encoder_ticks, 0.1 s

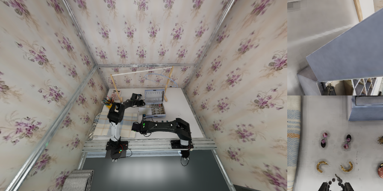R joints 78 109 81 -54 29 76, 159 51 79, 50 1 -86, 1 -100 -1, 21. L joints -20 118 73 -6 42 -27, 420 32 66, 22 -78 -58, -25 -62 74, 0. Camera -124 59 886, 64 -1 -77, -2 -100 0
2932,3289,2964,1437,2375,2910,21,1819,3385,2881,1979,2522,1738,0

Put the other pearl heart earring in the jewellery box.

2819,3177,2924,1445,2376,2752,15,1816,3393,2880,1967,2509,1739,0
